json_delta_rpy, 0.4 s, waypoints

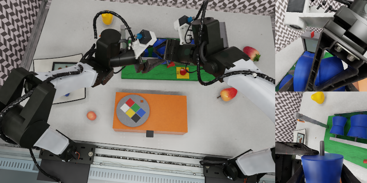R 360 -6 195, 36 69 -62, 26 -72 -65, 56. L 349 7 203, 36 -92 -18, -93 -36 1, 64. Camera -11 50 799, 33 2 -94, 10 -99 1

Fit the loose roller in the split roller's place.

{"right": {"position": {"x": 0.0, "y": -0.5, "z": 1.9}, "rotation": {"roll": -0.2, "pitch": -0.5, "yaw": -0.1}, "grip": 0.16}, "left": {"position": {"x": 1.8, "y": 1.1, "z": 0.8}, "rotation": {"roll": 0.1, "pitch": -0.2, "yaw": 0.4}, "grip": 0.32}}
